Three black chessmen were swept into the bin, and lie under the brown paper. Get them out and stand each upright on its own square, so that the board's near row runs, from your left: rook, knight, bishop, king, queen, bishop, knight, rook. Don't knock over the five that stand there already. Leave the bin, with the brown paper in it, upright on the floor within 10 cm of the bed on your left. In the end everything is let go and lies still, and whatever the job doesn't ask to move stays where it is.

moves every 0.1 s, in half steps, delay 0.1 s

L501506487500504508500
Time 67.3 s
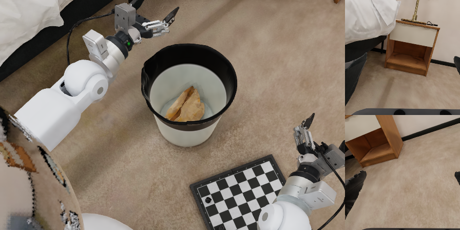C563 R597708349553516583575536445101e528688200 L497679426563491577575484436101e393685295

L504512473500508514500
L509526439502520533484
L516540412504530548484
L515548387507538559471
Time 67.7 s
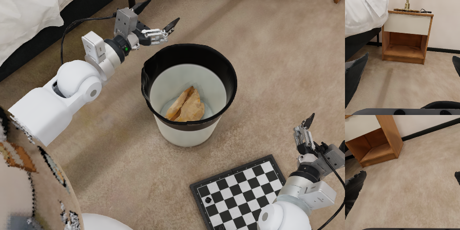C563 R597708349553516583575536445101e528688200 L498683418571502571571496430094e386681296

L518556370508542566479
L518558364508540569478
L519554365508536569487
L518544381505532561493
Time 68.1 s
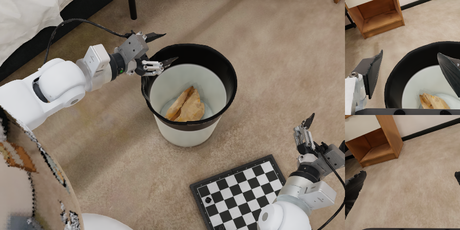C563 R597708349553516583575536445101e528688200 L500695394578535552545527415065e368666302

L518534395502528552500
L516524423499522541500
L517514439499518530500e510458573
L512510459499514524500e507426596
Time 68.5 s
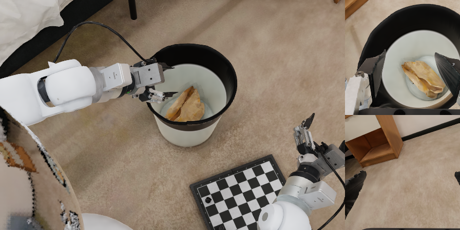C563 R597708349553516583575536445101e528688200 L502704376568561540518538409061e365654316

L509512462498512523500
L505508472500510520500
L501508476502510518500
L503506480500508514500
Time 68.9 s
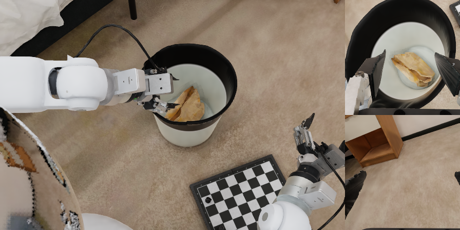C563 R597708349553516583575536445101e528688200 L504706369561571534507537408061e368637336

L503502486502506513500
L504502487500506511500
L503500489502506510500
L503500491500504508500
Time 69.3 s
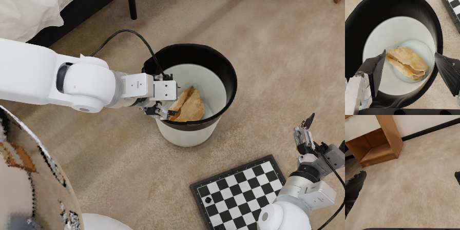C563 R597708349553516583575536445101e528688200 L504708365556577530500537407061e375624347

L504502487499506510500
L504502487499506513500
L504502487500506514500
L505500489502506513500
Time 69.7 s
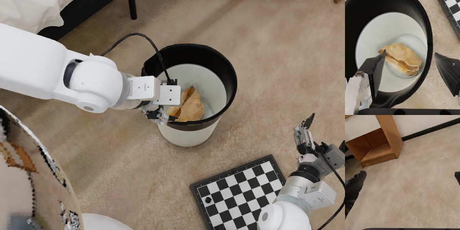C563 R597708349553516583575536445101e528688200 L504710361551582527495534406061e381616353

L506500491502504513500
L504498499502502507500
L504494504
L501498504
